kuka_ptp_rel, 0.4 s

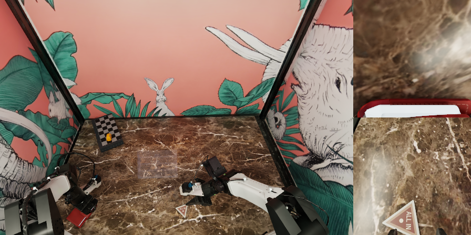R joints 29 87 43 -25 -46 -61, 201 -58 83, -11 75 -65, 99 15 0, 35. L joints 23 89 44 -44 0 52, 215 396 13, 0 0 -100, -48 -88 -1, 83. Camera -91 -18 893, 69 0 -73, -2 -100 -2

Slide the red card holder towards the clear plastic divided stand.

R: GRIP(34.3)
L: PTP_REL {A1 0.00, A2 0.04, A3 0.05, A4 0.00, A5 -0.03, A6 0.00}
L: GRIP(75.3)
